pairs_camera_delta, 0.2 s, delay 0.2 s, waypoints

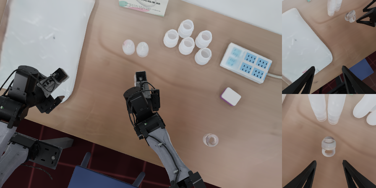R 4 -8 1357, -4 -47 88, 100 -9 0, 67. L -280 -15 1251, 37 -20 91, 62 78 -8, 69. Camera 1412, 0 -9 -100

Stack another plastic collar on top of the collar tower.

R: position x=+1 y=-2 z=+1 rotation rx=+0.1 ry=-0.1 rz=+0.4 grip=+1 | L: position x=+0 y=+0 z=+0 rotation rx=+0.0 ry=-0.1 rz=-0.1 grip=+1
